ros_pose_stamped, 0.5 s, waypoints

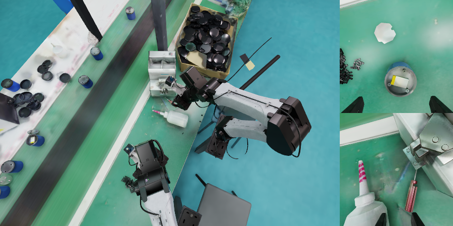R 266 -266 76, 54 15 -83, -8 -97 -23, 31. L 243 31 103, 29 -8 -96, -24 -97 1, 80. Camera 153 3 778, 15 -28 -95, -90 -43 -2
right_pose: {position: {x: 0.2660, y: -0.2659, z: 0.0763}, orientation: {x: -0.954, y: 0.073, z: -0.274, w: 0.101}}
right_gripper: {position: 0.0306}
left_pose: {position: {x: 0.2427, y: 0.0311, z: 0.1033}, orientation: {x: 0.982, y: -0.117, z: 0.148, w: 0.021}}
left_gripper: {position: 0.0802}

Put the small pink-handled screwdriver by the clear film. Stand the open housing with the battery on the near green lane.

right_gripper: {position: 0.0309}
left_pose: {position: {x: 0.2399, y: 0.0272, z: 0.0940}, orientation: {x: 0.984, y: -0.114, z: 0.138, w: 0.012}}
left_gripper: {position: 0.0798}
